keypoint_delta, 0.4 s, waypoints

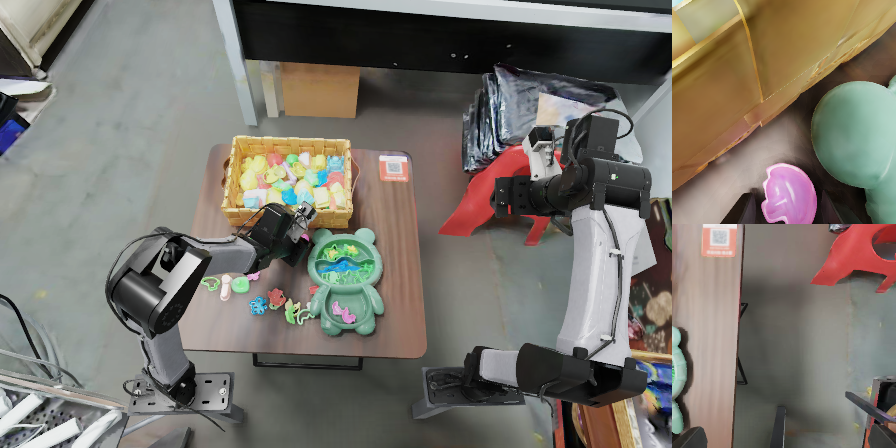R 353 619 410, -1 88 48, 100 1 1, 92. L -69 919 471, 40 77 49, 78 0 -62, 39. Camera 933, 2 87 50, 100 -2 0

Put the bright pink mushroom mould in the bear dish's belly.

R500500500495500500504500500 L500500502496500503504500497
